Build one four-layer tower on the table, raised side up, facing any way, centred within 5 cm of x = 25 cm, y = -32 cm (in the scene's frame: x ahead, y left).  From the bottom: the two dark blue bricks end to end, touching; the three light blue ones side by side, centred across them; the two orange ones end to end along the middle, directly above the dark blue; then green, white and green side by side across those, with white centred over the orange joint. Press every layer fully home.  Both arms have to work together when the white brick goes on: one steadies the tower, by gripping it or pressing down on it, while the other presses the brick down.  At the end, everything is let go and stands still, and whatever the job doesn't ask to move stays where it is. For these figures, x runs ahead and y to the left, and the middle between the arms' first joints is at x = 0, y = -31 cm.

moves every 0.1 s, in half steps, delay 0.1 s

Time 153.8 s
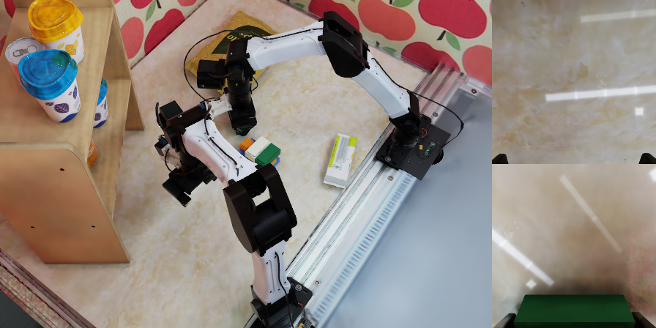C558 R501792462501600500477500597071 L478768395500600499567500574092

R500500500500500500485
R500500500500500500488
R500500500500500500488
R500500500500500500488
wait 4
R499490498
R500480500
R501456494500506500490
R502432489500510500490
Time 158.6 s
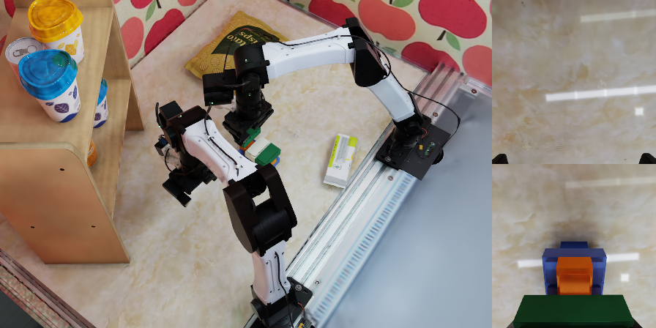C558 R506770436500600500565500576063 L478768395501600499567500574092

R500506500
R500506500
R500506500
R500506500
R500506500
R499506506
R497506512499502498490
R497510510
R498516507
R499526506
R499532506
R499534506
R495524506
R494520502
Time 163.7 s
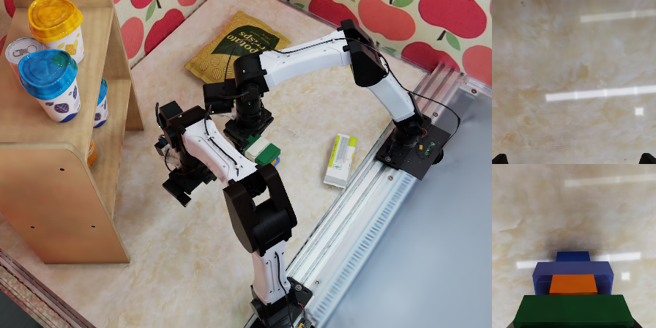C558 R507778436501600500566500576063 L478768395501600499567500574093

R532572504503498478490
R531570505503498478490
R517538503502498489490
R502504499500498500490
R503506500
R503508500
R503508500
R503508500
R503508500
R503508500
R503508500
R503508500
R503508500
R503508500
R503508500
R504508499
R504508499
R503502500500500500531
R502496499500500500531
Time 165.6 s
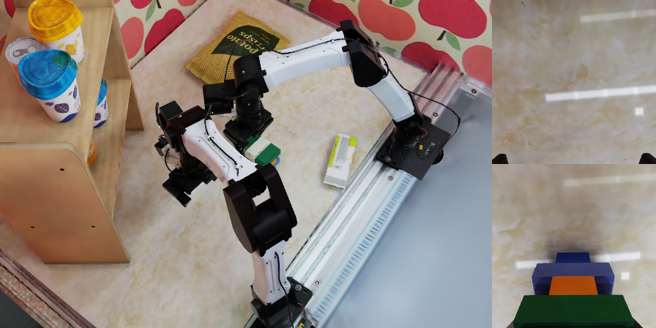C558 R507778436501600500566500576067 L478768395501600499567500574093

R500490500500500500521
R502478503
R501468504
R501460504
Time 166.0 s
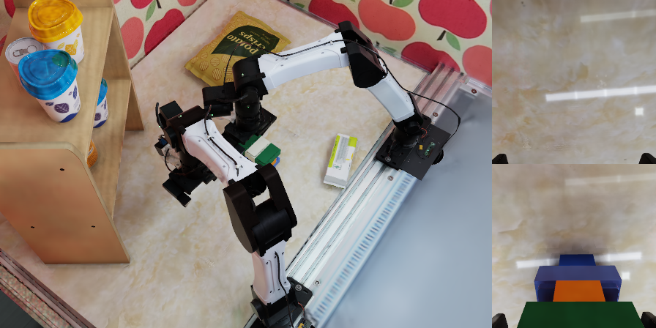C558 R506779435501600499565500576092 L478768395501600499567500574093

R504440505
R509424506
R526414508
R545412511
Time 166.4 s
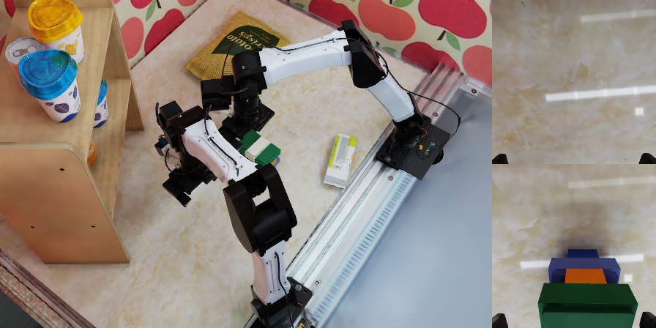C558 R504773435498600499565502576092 L478768395501600499567500574093

R571426515502500493500
R578422515
R576422516
R557434513
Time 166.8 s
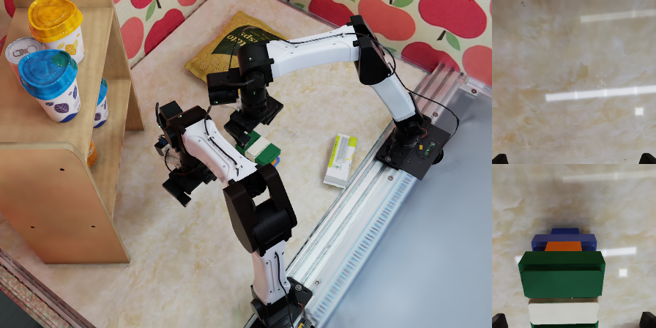C558 R512767436502600499565499576092 L478768395501600499567500574093

R548454512
R545470511
R544474512
R532468509
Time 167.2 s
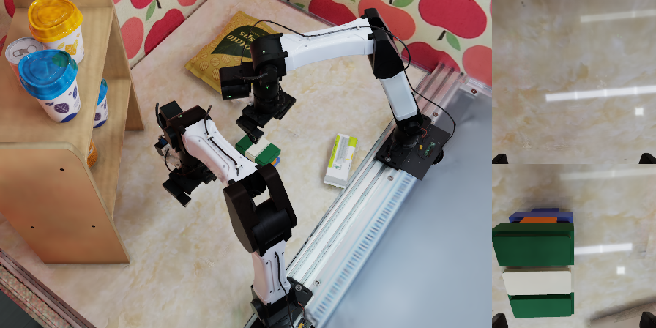C558 R519765437504600500565497576092 L478768395501600499567500574093

R524462509500500507500
R518464507500500507500
R519470509500500507500
R523474508500500507500
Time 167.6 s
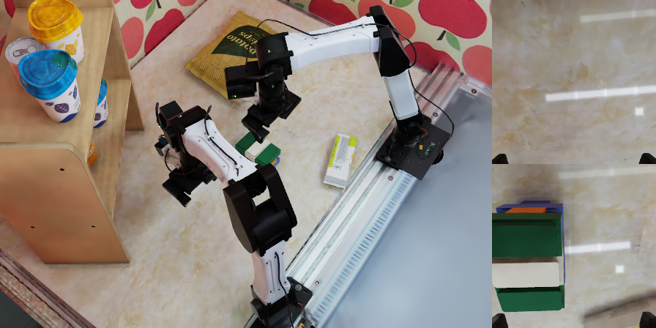C558 R521765437504600500565497576092 L478768395501600499567500574093

R524476509500500507500
R516470508500500510500
R509468506500500510500
R506468505500500510500
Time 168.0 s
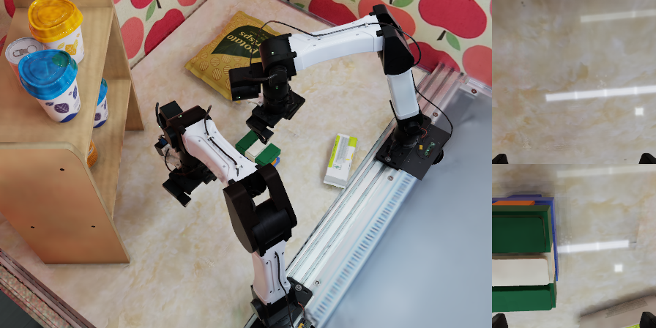C558 R524766437505600500565497576092 L478768395501600499567500574093

R506468505500500507500
R509468506500500507500
R509466506500500507500
R509470506
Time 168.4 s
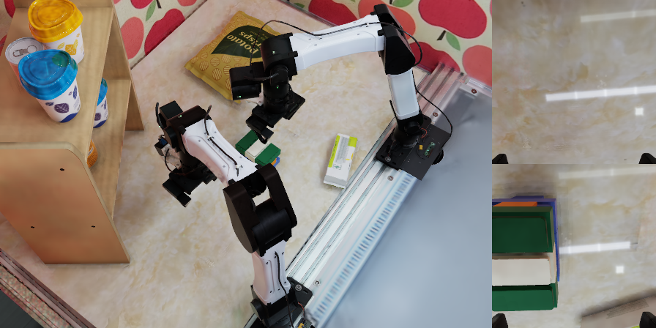C558 R523765437503600500565498576092 L478768395501600499567500574093

R508480507
R506494505
R504502505
R501504504
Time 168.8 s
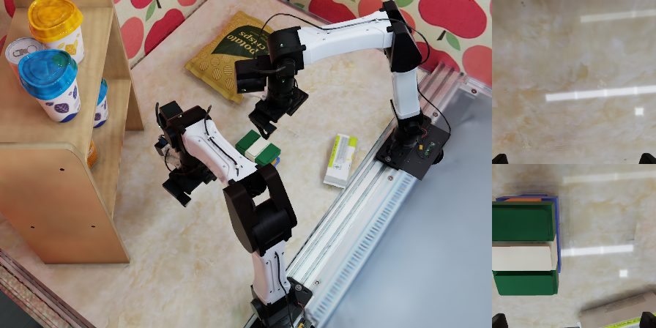C558 R524761437500600499565500576092 L478768395501600499567500574093

R498504504
R497504502
R497502502
R498504501
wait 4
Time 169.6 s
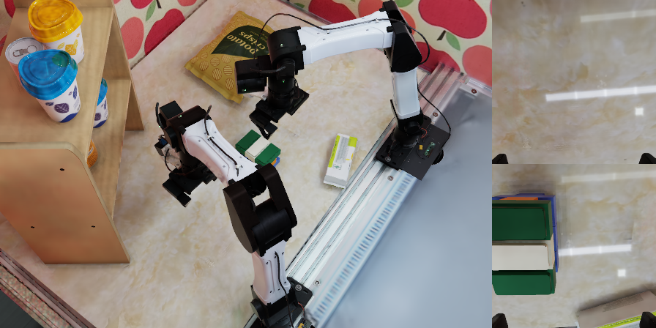C558 R525761438501600500565500576092 L478768395501600499567500574093

hold
hold
hold
hold
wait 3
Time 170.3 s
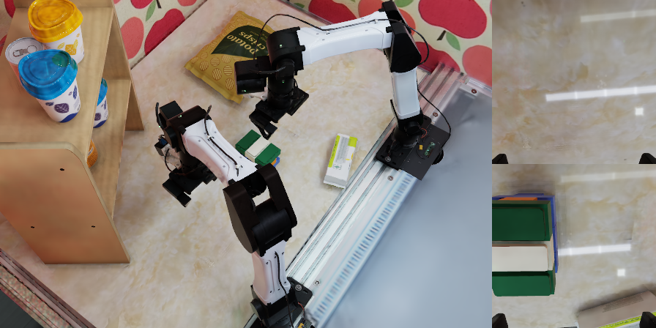C558 R525761438501600500565499576092 L478768395501600499567500574093

hold
hold
hold
hold
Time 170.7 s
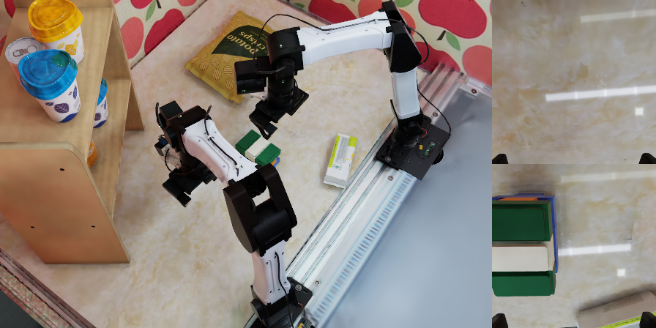C558 R525761438501600500565499576092 L478768395501600499567500574093

done
